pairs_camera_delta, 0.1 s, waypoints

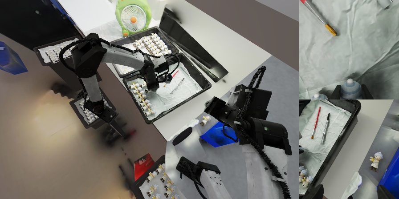R 270 36 536, 2 -17 99, 86 51 7, 70. L 29 -70 796, 20 41 89, 18 88 -44, 25. Camera 721, 0 -45 -90

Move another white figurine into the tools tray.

R: position x=+0 y=+0 z=+0 rotation rx=+0.1 ry=+0.5 rz=-0.1 grip=+1 | L: position x=+2 y=-38 z=-39 rotation rx=+0.2 ry=-0.6 rz=+0.3 grip=-10
